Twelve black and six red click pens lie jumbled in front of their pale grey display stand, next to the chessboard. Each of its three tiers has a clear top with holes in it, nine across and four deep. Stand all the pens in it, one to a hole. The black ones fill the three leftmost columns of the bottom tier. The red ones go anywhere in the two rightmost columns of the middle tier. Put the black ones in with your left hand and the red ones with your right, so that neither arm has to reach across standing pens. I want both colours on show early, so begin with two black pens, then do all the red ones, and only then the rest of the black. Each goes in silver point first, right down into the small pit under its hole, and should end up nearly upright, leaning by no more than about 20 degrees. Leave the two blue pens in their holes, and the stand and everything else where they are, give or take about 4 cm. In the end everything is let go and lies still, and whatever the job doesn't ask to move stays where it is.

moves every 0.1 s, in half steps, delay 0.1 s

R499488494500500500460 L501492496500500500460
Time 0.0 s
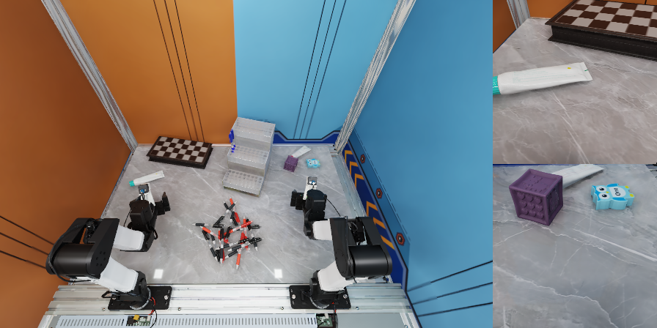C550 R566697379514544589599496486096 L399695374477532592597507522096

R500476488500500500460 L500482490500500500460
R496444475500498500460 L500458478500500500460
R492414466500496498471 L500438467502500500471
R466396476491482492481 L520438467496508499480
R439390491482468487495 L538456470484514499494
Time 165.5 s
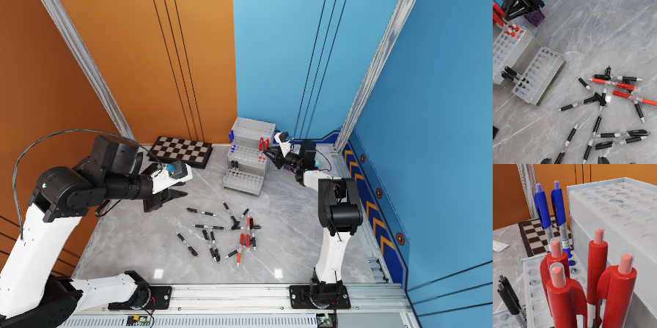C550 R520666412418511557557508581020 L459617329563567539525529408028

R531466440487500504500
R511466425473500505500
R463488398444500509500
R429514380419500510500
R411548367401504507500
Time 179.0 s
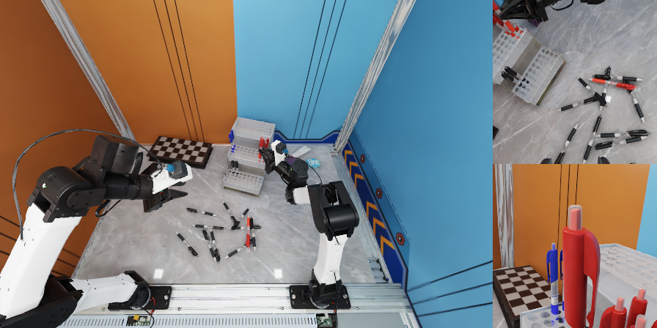C550 R514656405431481570572494569010 L459617329563567539525529408028

R501528508
R501524508
R501512504
hold
R502496502
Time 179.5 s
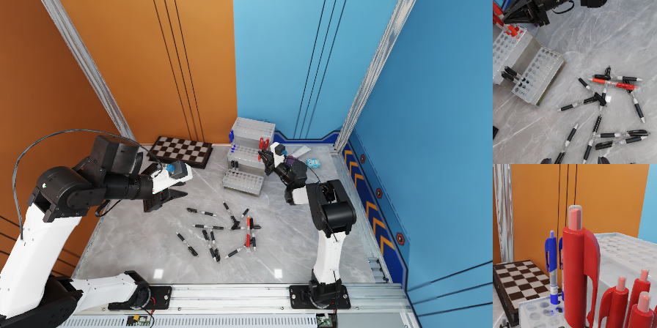C550 R514660406431483571572494569010 L459617329563567539525529408028

hold
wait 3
R502502502
R502506502
R502514502502500502490
R502520502
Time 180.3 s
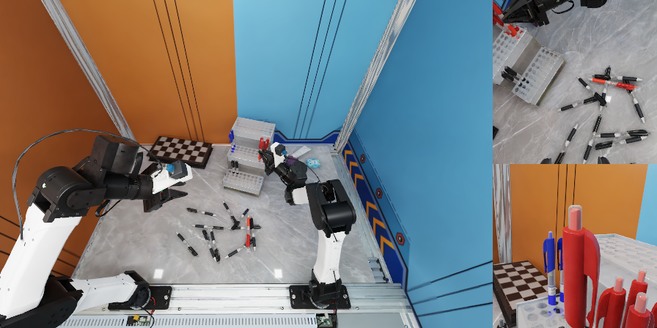C550 R515660406432482571573494568010 L459617329563567539525529408028

R499524504497500504490
R499522506495500503490
R499518508489500502490
R498518510484500501490
R498522512480500501490
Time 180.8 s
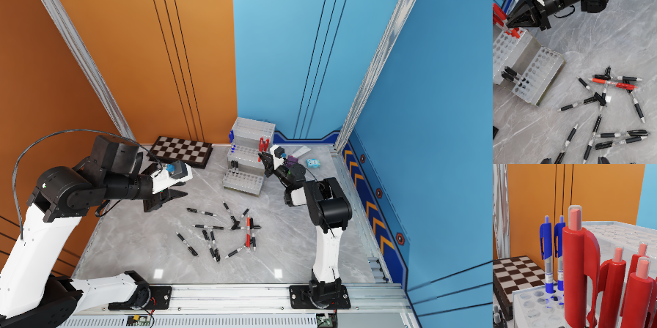C550 R515665407432484572573495568010 L459617329563567539525529408028

R498528514476500500490
R498528510478500500490
R499528506482498501490
R499524504486500502490
R500518502489500502490
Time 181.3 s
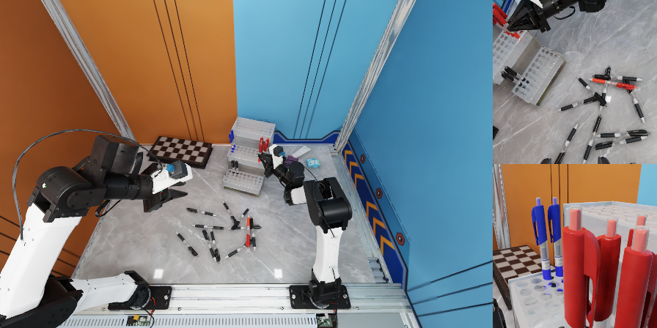C550 R515669409432490573573500568010 L459617329563567539525529408028

R500516502491500503490
R500514502491498503490
R498514500492498501490
R498514500494500501490
R500512500494500501490
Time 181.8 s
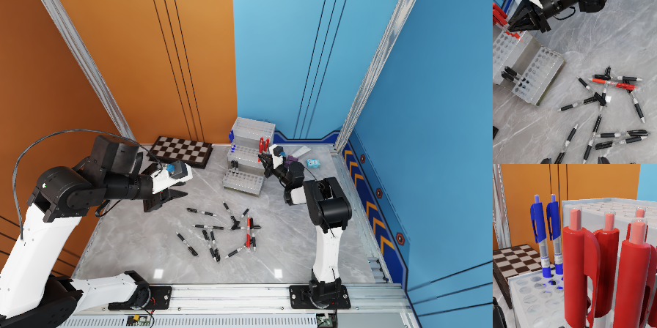C550 R515669409432491573573501568010 L459617329563567539525529408028

R500512500494500501490
R500512500
R500510500
R500508500
R500504500
R500504500
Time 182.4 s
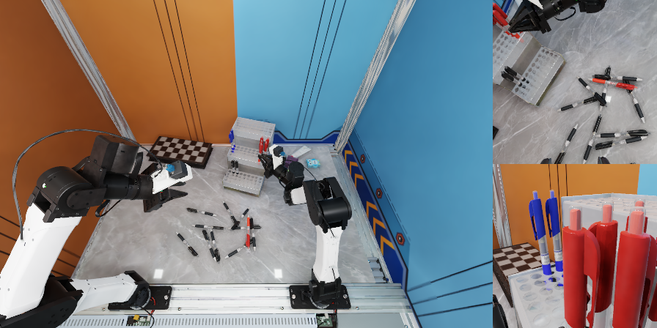C550 R515670409433492573573503568010 L459617329563567539525529408028

R500504500
R500504500
R500504500
R500504500
R498504500
R498504500
R500504500
R500504500
R500504500498500500514
R498504500498500500508
R500504500498500500506
R498494498
R499490496
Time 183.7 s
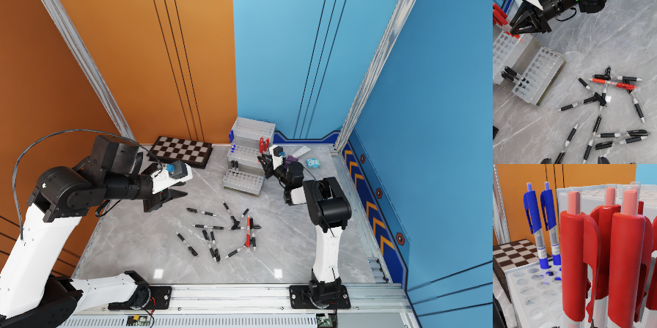C550 R515672410433494574574505567018 L459617329563567539525529408028

R499490496
R499490496
R503490492
R506490487
R521484471
R534480457
R541470430496496501506
R538450409491496505506
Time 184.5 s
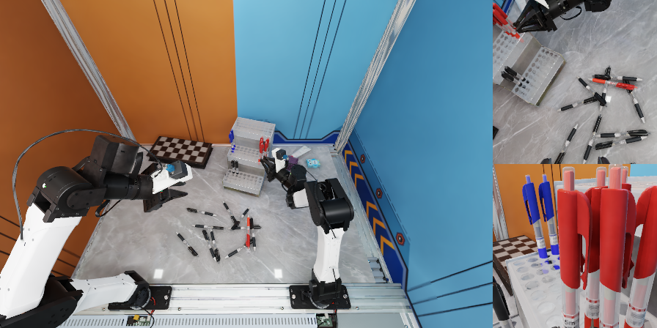C550 R519674406434496575575506566019 L459617329563567539525529408028

R515442391480494509500
R496448384467494515500
R457490397444496519500
R424536414422500519500
R394576421404504514500
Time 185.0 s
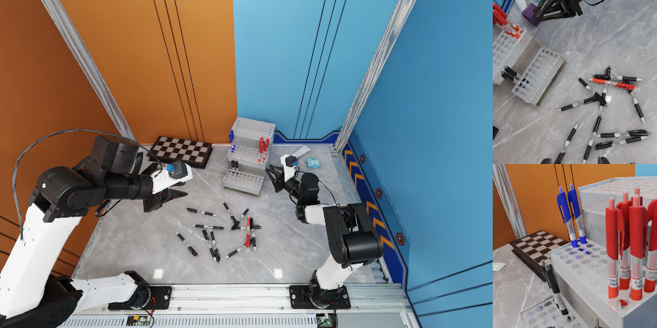C550 R520666386433505574573521565023 L459617329563567539525529408028

R394600419393514506500
R415600404396524492500
R433584393404530481500
R464570382416536467500
R485566374424538456500
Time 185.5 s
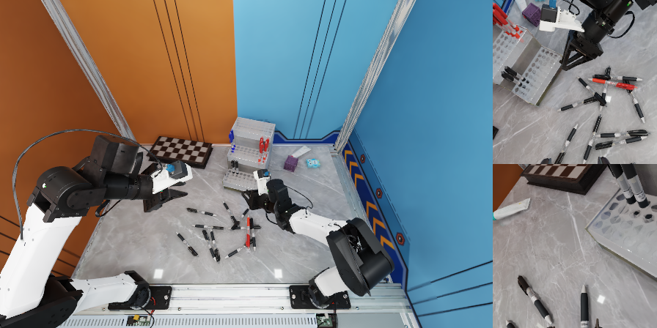C550 R497683365436548560576551541023 L459617329563567539525529408028

R516564375433542442500
R535558378441544429500
R556540390457544421500
R570532398470540416500
R578538422482534426500
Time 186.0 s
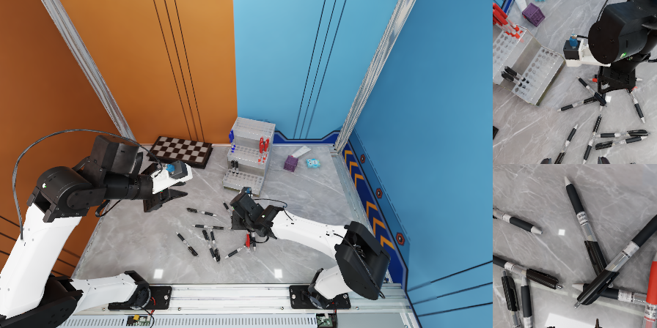C550 R492691341468584543595530512023 L459617329563567539525529408028

R579538445492526438500
R566532473499520459500
R542522491502514476500
R524508500504510489500
R516502499505506493500
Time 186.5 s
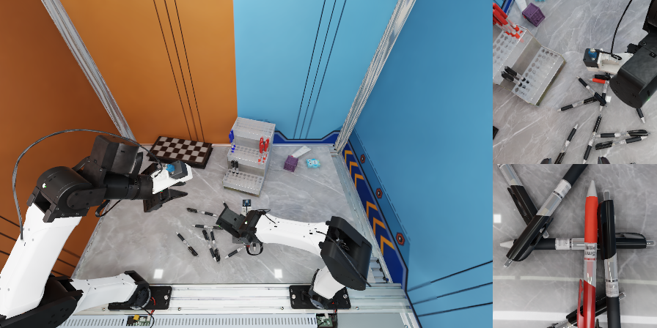C550 R500698333499592539600502500023 L459617329563567539525529408028

R517500497503504494500
R515500496503504494500
R513498496503502494500
R511496498503502494500
R511498498
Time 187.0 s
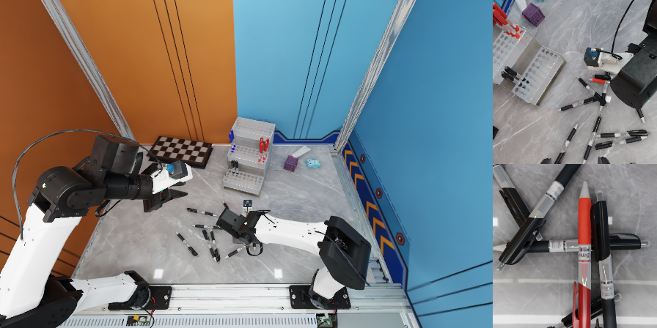C550 R501699333500592540600500499023 L459617329563567539525529408028

R509498497
R506498499
R502498498
hold
hold
